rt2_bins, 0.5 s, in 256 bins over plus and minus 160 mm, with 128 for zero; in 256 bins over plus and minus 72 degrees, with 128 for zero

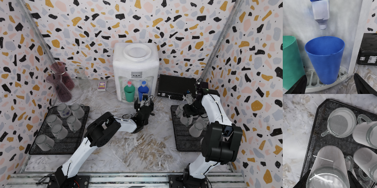R 342 -347 143, 22 7 -97, 26 -97 -1, 59. L 486 -85 89, 100 -5 -8, -5 -100 1, 83. Camera -127 -31 872, 65 -3 -76, -1 -100 4

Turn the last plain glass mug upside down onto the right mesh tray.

0 125 129 91 128 129 128 141 150 127 127 128 128 128 40
